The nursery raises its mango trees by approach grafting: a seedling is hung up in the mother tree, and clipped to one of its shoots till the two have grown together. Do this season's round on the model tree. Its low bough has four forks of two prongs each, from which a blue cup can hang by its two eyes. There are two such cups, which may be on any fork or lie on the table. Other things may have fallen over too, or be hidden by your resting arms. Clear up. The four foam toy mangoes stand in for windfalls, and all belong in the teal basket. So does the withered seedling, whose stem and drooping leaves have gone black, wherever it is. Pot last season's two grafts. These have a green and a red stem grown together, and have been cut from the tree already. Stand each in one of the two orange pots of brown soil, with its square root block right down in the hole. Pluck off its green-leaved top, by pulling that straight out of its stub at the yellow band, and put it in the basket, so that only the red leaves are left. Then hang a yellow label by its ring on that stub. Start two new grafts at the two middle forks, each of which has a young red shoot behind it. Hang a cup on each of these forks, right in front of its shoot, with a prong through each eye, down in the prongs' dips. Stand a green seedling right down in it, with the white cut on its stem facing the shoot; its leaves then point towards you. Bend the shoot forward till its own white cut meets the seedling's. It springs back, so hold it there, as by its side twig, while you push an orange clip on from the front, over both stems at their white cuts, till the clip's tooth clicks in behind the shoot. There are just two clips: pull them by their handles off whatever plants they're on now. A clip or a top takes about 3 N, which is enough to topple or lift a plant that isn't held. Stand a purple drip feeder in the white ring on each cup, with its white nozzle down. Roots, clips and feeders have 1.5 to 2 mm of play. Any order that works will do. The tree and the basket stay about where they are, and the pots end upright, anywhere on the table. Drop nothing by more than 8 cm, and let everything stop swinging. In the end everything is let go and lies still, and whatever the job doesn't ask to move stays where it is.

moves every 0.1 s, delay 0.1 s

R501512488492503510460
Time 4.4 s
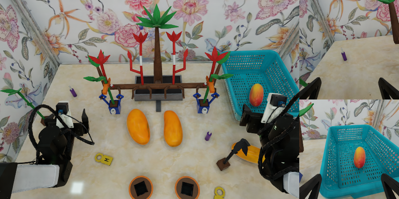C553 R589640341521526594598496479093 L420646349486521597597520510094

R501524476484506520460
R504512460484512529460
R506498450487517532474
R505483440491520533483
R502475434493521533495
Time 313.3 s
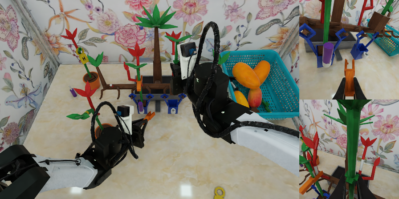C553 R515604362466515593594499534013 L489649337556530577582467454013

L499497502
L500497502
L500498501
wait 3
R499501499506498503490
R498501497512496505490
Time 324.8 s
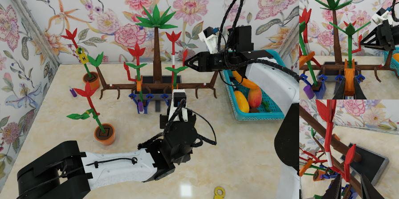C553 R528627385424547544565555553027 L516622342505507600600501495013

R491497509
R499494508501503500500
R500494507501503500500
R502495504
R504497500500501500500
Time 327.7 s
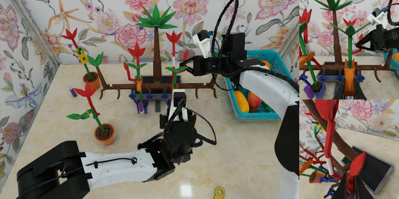C553 R525625381422537551563544564009 L516622342505507600600501495013

R501461485548505502492
R501466483546505502492
R502471480544505502492
R501486483536504502492
R501500485529504501492
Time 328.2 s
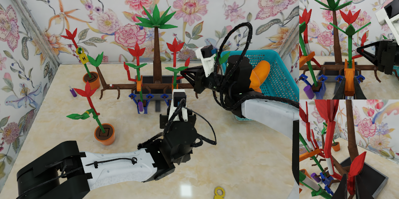C553 R525624371423514562564513576009 L516622342505507600600501495013

R500504490520504501492
R500508493513503501492
R500507498507503501492
R500506501503503501492
R500506502501503501492
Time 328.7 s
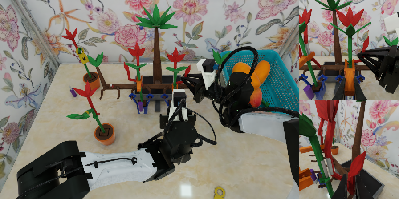C553 R524625368423503564564500577009 L516622342505507600600501495013

R500506503500503501492
R501502502501502501492
R501499502
R501499502
R501499502
hold
R501499502
R501499502
R501499502
R501499501
hold
R501499502
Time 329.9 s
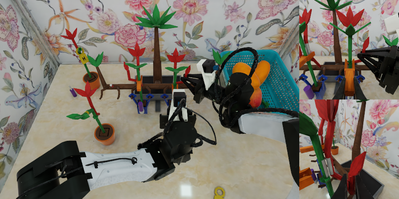C553 R524625367423503564564499577009 L516622342505507600600501495013

R501499502
R501499502
R501499502
R501499502
R501499502 L502502505499501499490
R501499502 L504503511499502499490
R501499502 L503503515
R501499502 L501506517499501501490
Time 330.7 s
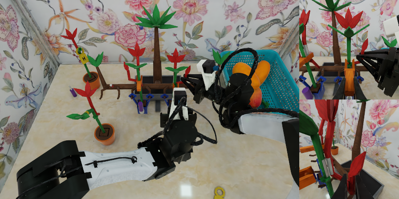C553 R524625367423502564564499577009 L517619344506506600600499494013

R501499502 L501510516
R501499502 L501513515498500503490
R501499502 L503516511498500503490
L503519508497500504490
L503520505497500504490
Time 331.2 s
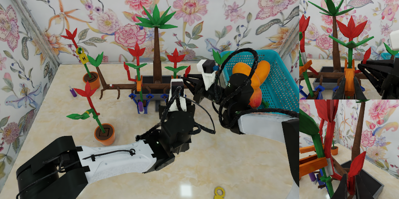C553 R524625368424502564564500576009 L516617348506505600600497494013

L503519505497501504490
L502517503498500503490
L501514502498500502490
L501514502
L501514502
L501514502498499502490
L501514502498499502490
L501514502
L501513502
L501513502
L501513502
L501513502
L501513502
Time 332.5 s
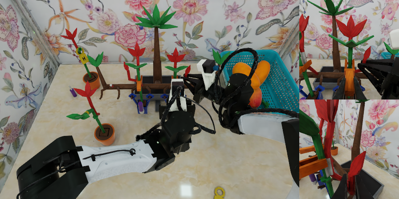C553 R524625368424502565565500576009 L516617348506506600600498494013

L501511502
L501509502
L500505501
L500503501
L500502501
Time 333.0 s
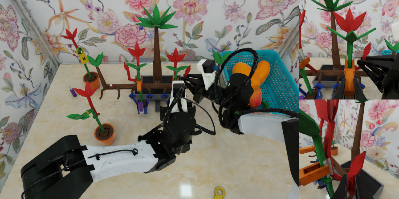C553 R524625368424502565565500576009 L517620348506507600600499494013

L500502501
L500502501
L500502501
L500502501
L500502501
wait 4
R494497488505495500492 L500506508499501502490
R488494475510491500492 L501512516498501504490
R488494475510491500492 L500512521498501504490
R488493476508491500492 L500508521499501504490
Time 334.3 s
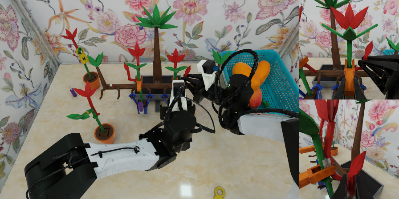C553 R524626367424500565565497576009 L517623352504508600600501495013

R488493478506491500492 L501501518
R488493478505491500492 L500499521500501501490
R494493484506494499492 L501496518501501499490
R500493488506497499492 L503494514502503498490
R502497490504497498492 L499491506502503497490
